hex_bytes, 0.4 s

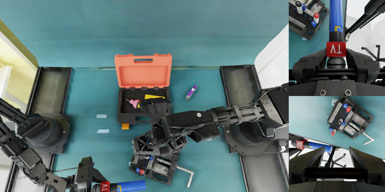R 21 596 87, -15 98 -9, 97 17 20, 55. L -149 714 -29, 71 68 -16, 10 -32 -94, 40. Camera 873, -2 91 42, 100 2 0

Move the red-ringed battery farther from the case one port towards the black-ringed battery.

7937579847688369A244C5D17697E589276E953FFF
